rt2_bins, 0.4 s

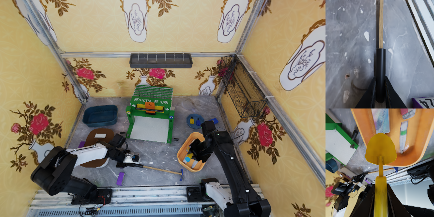R 156 -223 169, 9 40 -91, -74 -59 -33, 23. L 165 107 15, -12 -57 -82, -97 23 -2, 18. Camera -130 -64 895, 64 -2 -77, -2 -100 1

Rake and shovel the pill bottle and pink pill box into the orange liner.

0 118 145 131 79 99 159 255 128 128 127 128 128 129 158
